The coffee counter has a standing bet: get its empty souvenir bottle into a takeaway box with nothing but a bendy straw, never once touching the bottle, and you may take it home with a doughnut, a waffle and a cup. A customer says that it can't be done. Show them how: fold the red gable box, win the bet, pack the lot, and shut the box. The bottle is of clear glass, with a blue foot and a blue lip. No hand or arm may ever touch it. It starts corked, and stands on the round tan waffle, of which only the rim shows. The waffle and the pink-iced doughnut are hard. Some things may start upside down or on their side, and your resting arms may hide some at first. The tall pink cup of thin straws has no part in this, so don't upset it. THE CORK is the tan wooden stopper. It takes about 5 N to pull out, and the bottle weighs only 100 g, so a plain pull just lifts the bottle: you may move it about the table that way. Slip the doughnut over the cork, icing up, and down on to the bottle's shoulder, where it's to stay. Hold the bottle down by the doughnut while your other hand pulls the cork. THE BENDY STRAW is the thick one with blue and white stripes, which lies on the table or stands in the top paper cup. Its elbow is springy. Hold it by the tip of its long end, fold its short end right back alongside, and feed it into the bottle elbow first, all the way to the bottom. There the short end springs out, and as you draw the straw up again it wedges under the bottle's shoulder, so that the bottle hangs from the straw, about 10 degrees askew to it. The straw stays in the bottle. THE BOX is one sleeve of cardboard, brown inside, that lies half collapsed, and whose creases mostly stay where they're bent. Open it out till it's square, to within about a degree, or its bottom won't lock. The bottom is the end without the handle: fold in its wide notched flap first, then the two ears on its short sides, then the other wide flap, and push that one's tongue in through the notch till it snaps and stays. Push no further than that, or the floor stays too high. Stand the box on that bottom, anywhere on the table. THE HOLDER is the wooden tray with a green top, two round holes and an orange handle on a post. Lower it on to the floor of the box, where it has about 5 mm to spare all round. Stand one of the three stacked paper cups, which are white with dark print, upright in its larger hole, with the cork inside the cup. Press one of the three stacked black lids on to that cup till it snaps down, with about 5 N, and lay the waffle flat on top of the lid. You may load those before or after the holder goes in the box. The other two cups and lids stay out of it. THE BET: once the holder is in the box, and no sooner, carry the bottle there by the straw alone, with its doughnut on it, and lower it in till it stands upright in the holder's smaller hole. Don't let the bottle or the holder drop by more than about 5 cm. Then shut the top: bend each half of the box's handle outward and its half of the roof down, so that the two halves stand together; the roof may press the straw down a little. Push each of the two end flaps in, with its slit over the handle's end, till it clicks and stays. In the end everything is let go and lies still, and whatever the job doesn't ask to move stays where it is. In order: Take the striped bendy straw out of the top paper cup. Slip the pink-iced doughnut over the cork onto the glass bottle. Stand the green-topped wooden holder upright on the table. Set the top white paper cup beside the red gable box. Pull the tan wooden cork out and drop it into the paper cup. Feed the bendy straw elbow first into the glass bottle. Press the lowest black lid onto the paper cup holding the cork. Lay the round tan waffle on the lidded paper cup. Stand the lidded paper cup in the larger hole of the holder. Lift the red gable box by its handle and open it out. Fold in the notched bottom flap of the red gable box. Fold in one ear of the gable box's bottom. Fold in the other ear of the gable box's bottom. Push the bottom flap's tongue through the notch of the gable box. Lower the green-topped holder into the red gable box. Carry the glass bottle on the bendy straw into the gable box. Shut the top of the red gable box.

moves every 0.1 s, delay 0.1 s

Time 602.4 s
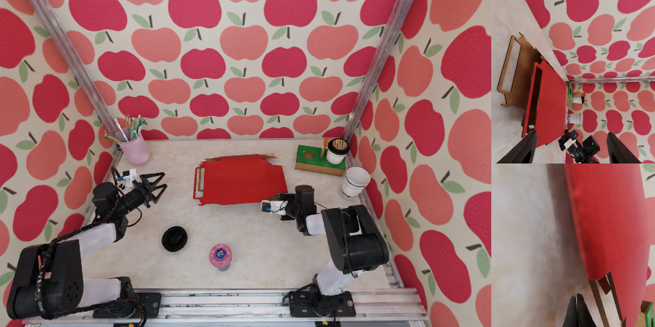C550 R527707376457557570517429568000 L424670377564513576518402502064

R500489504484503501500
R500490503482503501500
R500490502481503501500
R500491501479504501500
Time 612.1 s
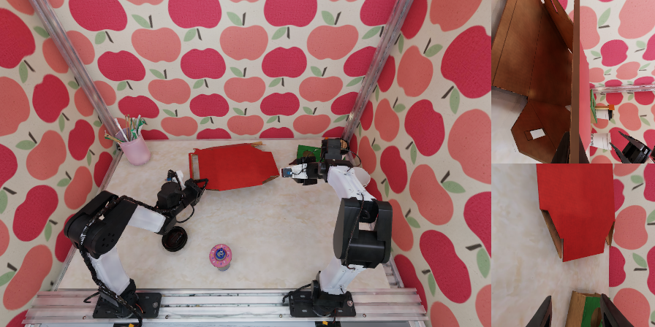C550 R541679391449565556499435576045 L456691392554523581533406506003

L499505497500528503498
L498505495500529503498
L499505493500529503498
L499505491500529503498
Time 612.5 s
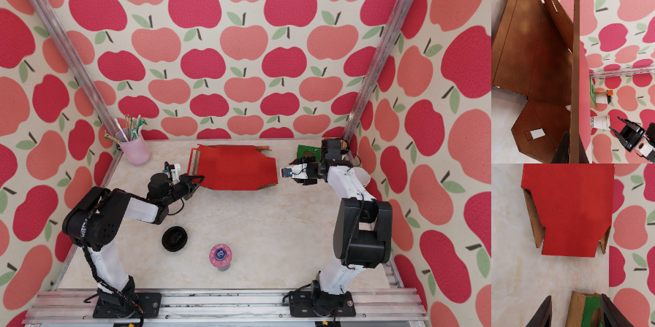C550 R541679391449565556499435576045 L452691395568523569534406498003

L499506490500528502498
L498507489499528502498
R503512503504498500500 L497507488498526501498
R505520506508496499500 L498507488498524501498
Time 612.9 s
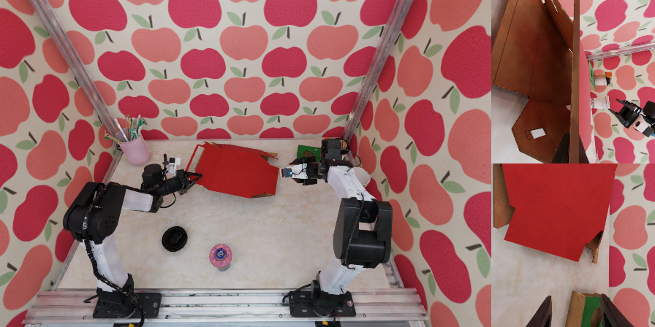C550 R541680391449565556499434575045 L450691397581524554534407490003

R505521507508495499500 L499507486498520500498
R503518510507497499500 L500507485497516500498
R501513512505498499500 L500507485497513499498
R499512509503499500500 L500506487497511499498
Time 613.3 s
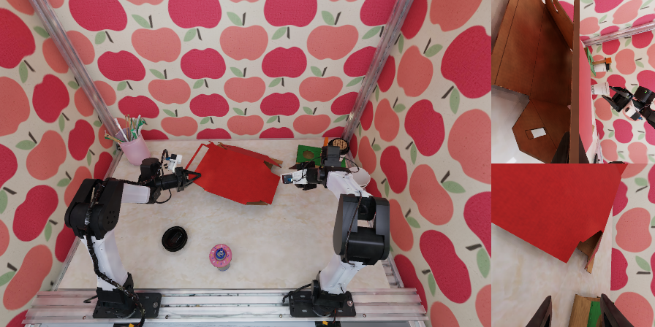C550 R542686392447563557496431572045 L449691397587524542534407484003

R498512508 L499505489497509499498
R498512505 L498504490497508499498
R498511505 L498503490497508499498
R498511505499501500500 L498503491498507499498
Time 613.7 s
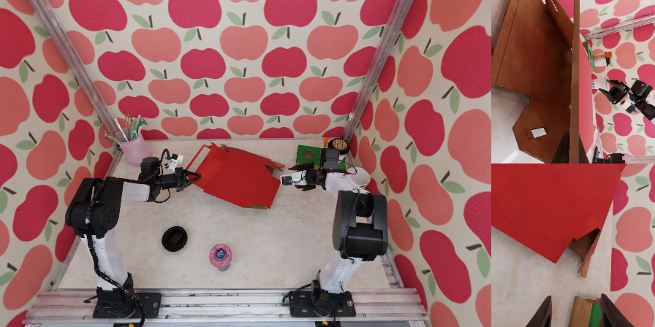C550 R542690394447562558496430571045 L449692396589525538533407483003

R498512505 L498503491498507499498
R497511504 L498504491497507498498
R498509502 L498503491497506498498
R499507502 L498503491497505498498
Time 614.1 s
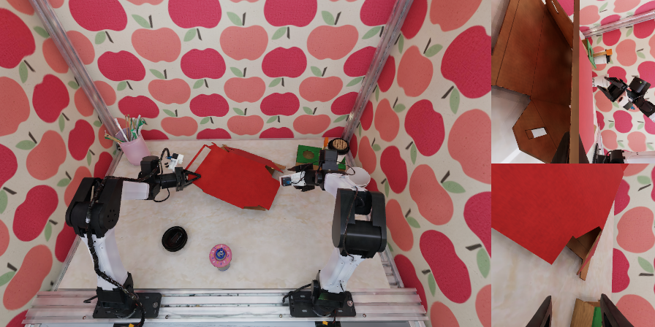C550 R542692394447561558496429571045 L449692397590525536533407482003

R500505502 L499502490497505498498
R500505502 L499502491498505498498
R500505501 L499502491498505498498
R500505501 L499502491498505498498
R500505501 L499502491497505498498
R500505501 L499502491497505498498
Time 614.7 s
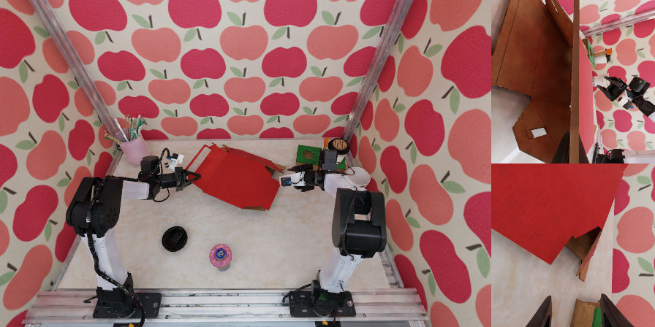C550 R542692394447561559495429570045 L449692396590525535533407482003

R500505501 L499502492498504498498
R500505501 L499501493498503499498
R500504501 L499501494499503499498
R500502501 L499501494498503499498
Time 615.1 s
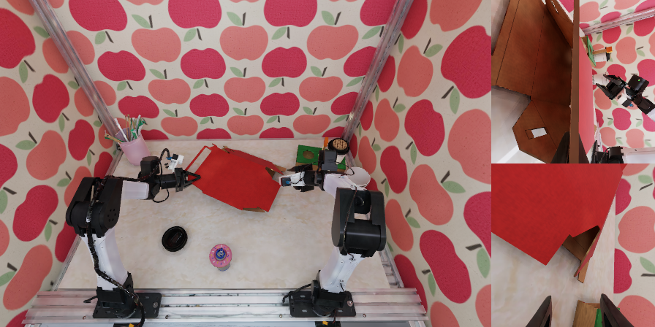C550 R541693394447562558496430571045 L449692396590525534533407483003

R501501501 L499500494498503498498
R501501501 L499500494498503498498
R502501501 L499500494499503498498
R502501501 L499500494498503498498
R502501501 L499500494498503498498
R502501501 L499500494498503498498
R502501501 L499500495498503499498
R501501501 L499500495498503499498
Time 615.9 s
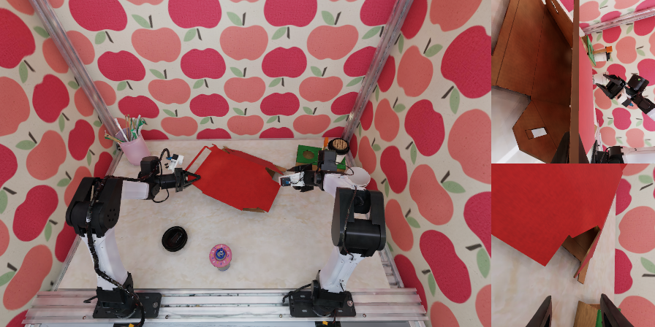C550 R541693394447562558496430571045 L448693395591525534532407483003

R501501501 L500500495499502499498
L500500496
L500500496
L500500496
